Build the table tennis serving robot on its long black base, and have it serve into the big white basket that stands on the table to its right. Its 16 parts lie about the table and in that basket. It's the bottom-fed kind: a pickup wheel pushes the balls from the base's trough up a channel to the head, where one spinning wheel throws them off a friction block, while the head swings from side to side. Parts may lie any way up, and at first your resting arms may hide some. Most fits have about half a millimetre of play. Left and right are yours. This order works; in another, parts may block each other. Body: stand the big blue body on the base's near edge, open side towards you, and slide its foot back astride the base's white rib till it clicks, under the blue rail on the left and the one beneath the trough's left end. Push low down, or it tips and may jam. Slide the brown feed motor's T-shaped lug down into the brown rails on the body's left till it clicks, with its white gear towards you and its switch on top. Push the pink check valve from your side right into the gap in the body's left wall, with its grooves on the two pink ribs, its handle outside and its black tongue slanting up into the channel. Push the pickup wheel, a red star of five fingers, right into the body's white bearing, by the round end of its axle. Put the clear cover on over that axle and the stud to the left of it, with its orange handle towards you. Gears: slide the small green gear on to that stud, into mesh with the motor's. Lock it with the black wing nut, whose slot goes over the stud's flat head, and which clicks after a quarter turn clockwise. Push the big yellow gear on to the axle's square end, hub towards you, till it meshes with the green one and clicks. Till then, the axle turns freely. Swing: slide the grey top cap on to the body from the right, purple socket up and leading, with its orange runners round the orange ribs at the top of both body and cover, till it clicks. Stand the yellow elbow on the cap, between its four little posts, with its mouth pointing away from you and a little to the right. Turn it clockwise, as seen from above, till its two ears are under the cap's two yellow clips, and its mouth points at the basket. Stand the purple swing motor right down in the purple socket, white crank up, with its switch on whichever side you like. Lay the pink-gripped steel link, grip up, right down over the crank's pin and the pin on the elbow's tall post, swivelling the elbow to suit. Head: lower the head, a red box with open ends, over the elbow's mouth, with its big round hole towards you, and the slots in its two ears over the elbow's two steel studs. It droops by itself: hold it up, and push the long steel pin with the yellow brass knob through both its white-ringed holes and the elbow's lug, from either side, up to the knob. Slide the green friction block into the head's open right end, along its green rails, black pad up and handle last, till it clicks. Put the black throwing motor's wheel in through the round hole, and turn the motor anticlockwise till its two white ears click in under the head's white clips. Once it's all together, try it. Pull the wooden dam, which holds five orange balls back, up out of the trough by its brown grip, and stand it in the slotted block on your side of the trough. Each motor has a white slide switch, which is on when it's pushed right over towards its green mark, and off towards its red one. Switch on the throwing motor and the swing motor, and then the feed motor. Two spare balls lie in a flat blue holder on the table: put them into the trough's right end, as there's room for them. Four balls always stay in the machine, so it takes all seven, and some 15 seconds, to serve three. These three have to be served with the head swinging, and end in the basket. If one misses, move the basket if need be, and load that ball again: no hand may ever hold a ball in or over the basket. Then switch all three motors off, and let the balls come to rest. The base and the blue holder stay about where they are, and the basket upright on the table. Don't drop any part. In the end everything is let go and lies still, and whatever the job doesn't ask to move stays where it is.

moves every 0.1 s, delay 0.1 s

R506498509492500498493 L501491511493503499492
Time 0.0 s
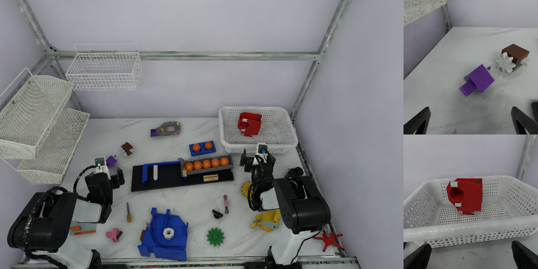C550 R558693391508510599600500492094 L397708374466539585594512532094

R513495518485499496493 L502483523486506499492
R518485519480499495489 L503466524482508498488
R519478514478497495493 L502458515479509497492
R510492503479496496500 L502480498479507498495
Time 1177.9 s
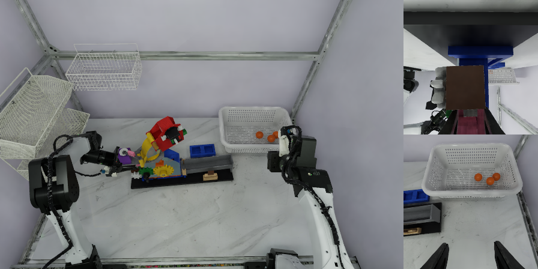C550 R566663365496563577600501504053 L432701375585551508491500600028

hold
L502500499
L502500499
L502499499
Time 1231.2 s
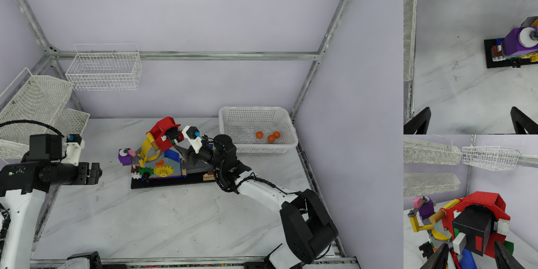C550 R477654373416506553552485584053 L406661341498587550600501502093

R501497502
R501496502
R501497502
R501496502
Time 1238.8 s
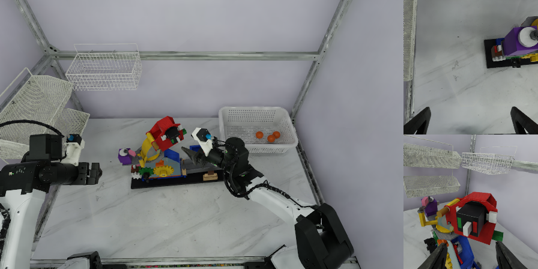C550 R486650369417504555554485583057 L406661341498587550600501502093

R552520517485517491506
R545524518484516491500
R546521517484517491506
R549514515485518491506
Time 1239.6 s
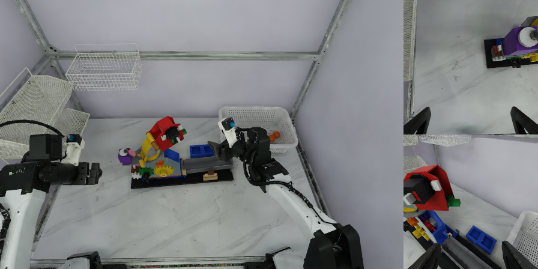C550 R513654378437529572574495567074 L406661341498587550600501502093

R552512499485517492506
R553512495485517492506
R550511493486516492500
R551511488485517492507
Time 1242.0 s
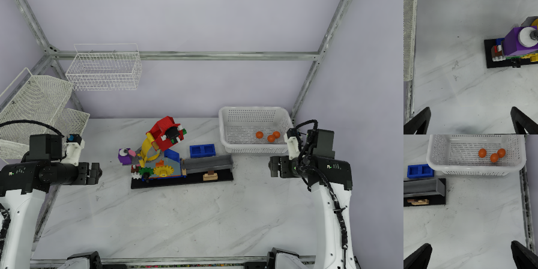C550 R568657351491579560600504509092 L406661341498587550600501502093

R512506479491505497500
R512505480492505497500
R511505483493504497500
R509506485494504497500
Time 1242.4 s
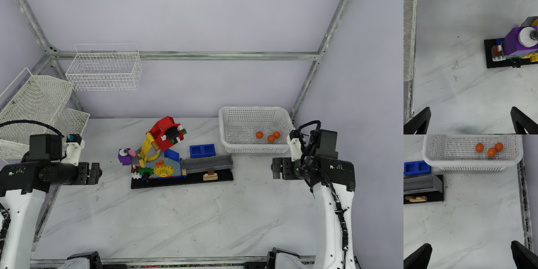C550 R569658349493581558600504507092 L406661341498587550600501502093

R508506487494503497500
R507505488495503497500
R507506488494503497500
R507506488495503497500
R508506488495503497500
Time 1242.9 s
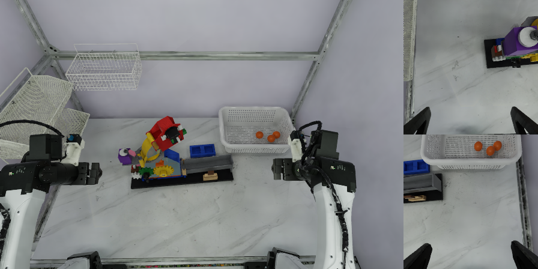C550 R569658348493581558600504506092 L406661341498587550600501502093

R508505489495503498500
R507506489494503498500
R507507489494503498500
R507506490494503498500
R507506490494503498500
R507506490495503498500
R507507490494503498500
R507507490494503498500
R507507490494503498500
R507507490494503498500
R507507490494503498500
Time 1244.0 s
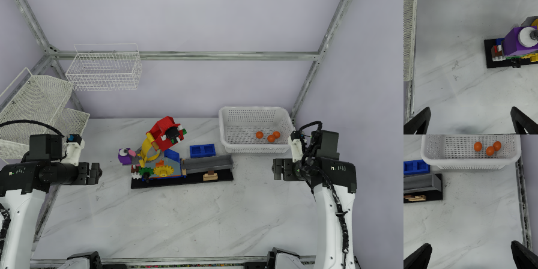C550 R570657347494581558600503506092 L406661341498587550600501502093

R506506491495502498500
R504504494497501498500
R502502497
R502502498
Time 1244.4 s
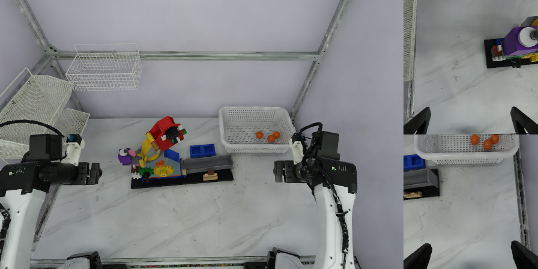C550 R571659345496583555600502504092 L406661341498587550600501502093

R501501499
R501501499
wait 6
R498490517501501501496
R495479536502501501500
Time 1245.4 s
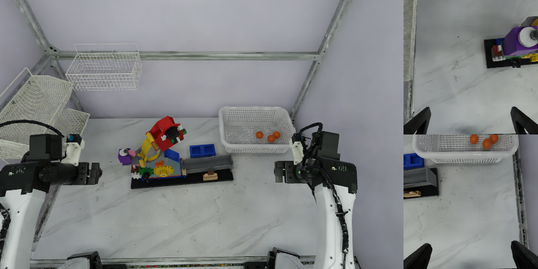C550 R571658345497584555600501504092 L406661341498587550600501502093

R493474547503502502493
R491478547504503503495
R492484539503504503500
R490481538505504503495
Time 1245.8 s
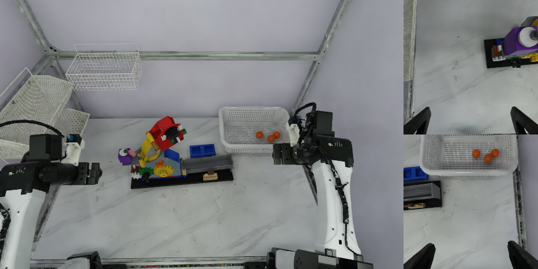C550 R569652360496583556600502505085 L406661341498587550600501502093

R487481541505504503495
R486485541504504503500
R484489542504504504495
R483490542504505504495
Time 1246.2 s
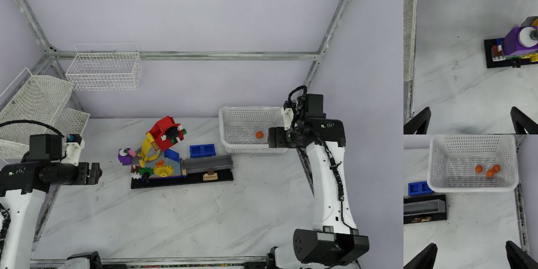C550 R565646373495581559600503504078 L406661341498587550600501502093

R483490540505504504500
R480490541505504504495
R479492541506504504495
R477493541506504504500
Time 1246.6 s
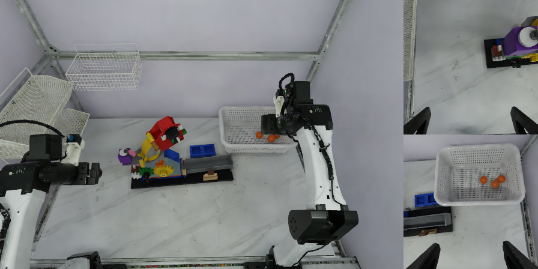C550 R560644383494579561600505503072 L406661341498587550600501502093

R475496541505504505495
R474496542506504505495
R474496541506504505500
R472499539507504504495
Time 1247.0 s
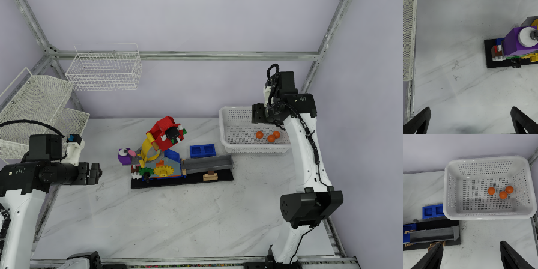C550 R552644395492577563600508503066 L406661341498587550600501502093

R471500540507503503495
R472501539508503502500
R474501543510501497495
R478503545512500492495
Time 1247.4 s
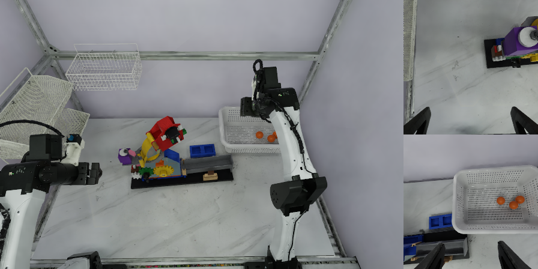C550 R542646406491574567600508503060 L406661341498587550600501502093

R482501541513500491500
R483501543515499487495
R483500545517498483495
R476506544515497485492
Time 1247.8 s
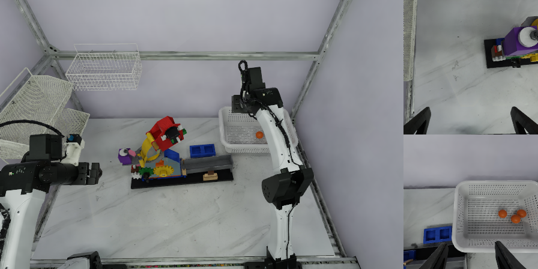C550 R537648415497569572600499506054 L406661341498587550600501502093

R470514540512496488495
R471517533510497492500
R470518523507497497495
R468521515504498502495
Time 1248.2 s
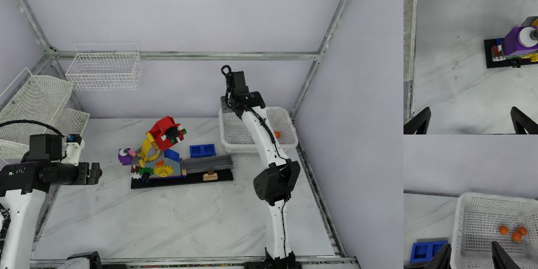C550 R528654424500563577598486511046 L406661341498587550600501502093

R467524512501498505500
R466532507498498506500
R467539502494497506500
R468541499493497507500
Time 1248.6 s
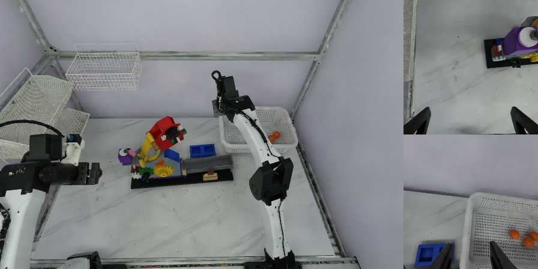C550 R520660425497565576598487515043 L406661341498587550600501502093

R469541496491497506500
R470544492489497505500
R471545490488497504500
R473548485486498503500
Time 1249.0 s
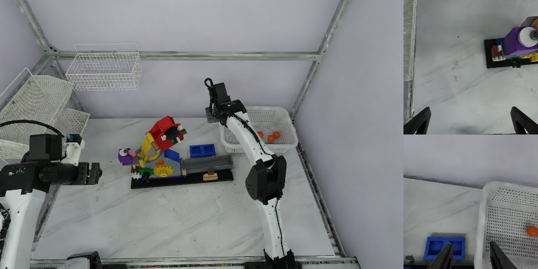C550 R512672423492572569598492520043 L406661341498587550600501502093

R475550481485498503500
R477550479484498502500
R479552478483500502500
R480554478483502502500
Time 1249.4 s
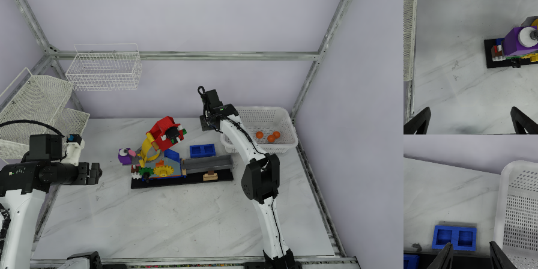C550 R506684418490580559597495524043 L406661341498587550600501502093

R482552477483503502500
R485549478484505502500
R488545480485507502500
R491542482487508501500
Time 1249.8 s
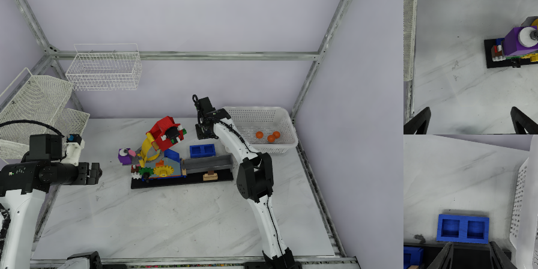C550 R502696413490587548598499521043 L406661341498587550600501502093

R492537485489508501500
R493529487491507501500
R493524489492506501500
R494521491494504501500
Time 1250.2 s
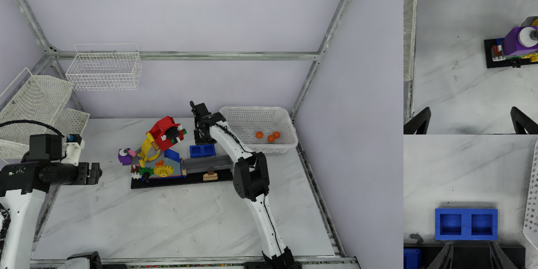C550 R502704410493591541599500516043 L406661341498587550600501502093

R494519494495503501500
R494517496496503501500
R495519497496502501500
R494520497497502501500
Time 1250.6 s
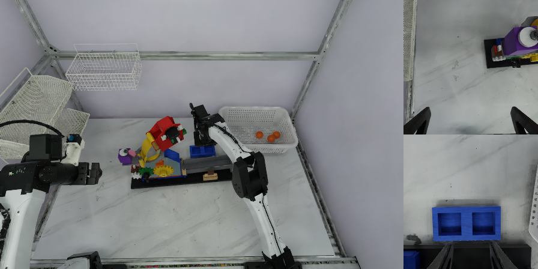C550 R502707410494592539599501514043 L406661341498587550600501502093

R495516497497502501500
R495512498
R495512497
R495511497
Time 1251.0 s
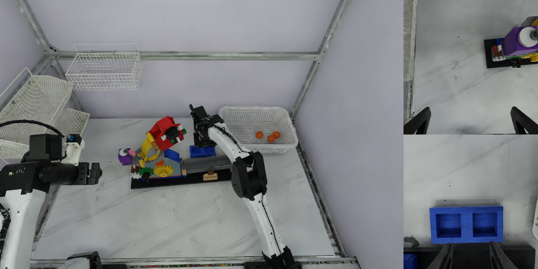C550 R502708410494592538599501513043 L406661341498587550600501502093

R495510497
R495509498
R495510498
R495510497
R495509498
R495509498
R495509498
R495509498
R495508498
R495509497
R495507498
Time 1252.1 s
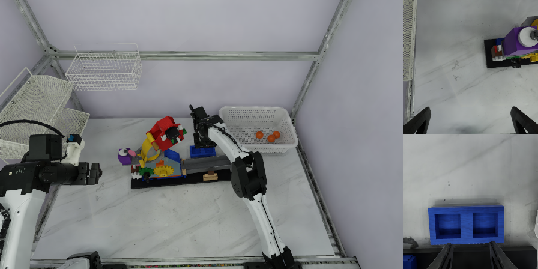C550 R502710410494593537599501513043 L406661341498587550600501502093

R495505498
R495505498
R495505498
R495505498
R495505498
R496504498
R497503499
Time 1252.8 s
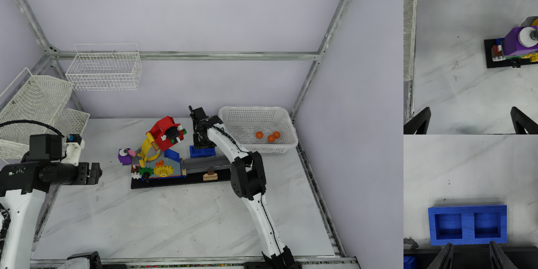C550 R501711409494593537599502512043 L406661341498587550600501502093

hold
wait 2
R501507503
R500514504
R500514504
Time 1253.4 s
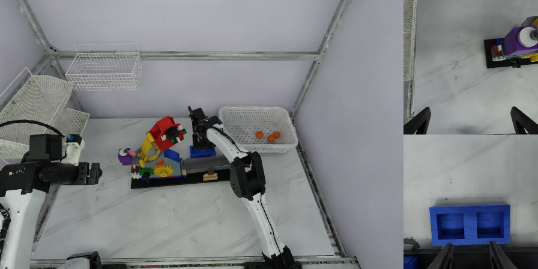C550 R500712410493593537599502512043 L406661341498587550600501502093

R501516503
R503517502
R503517502
R503514501
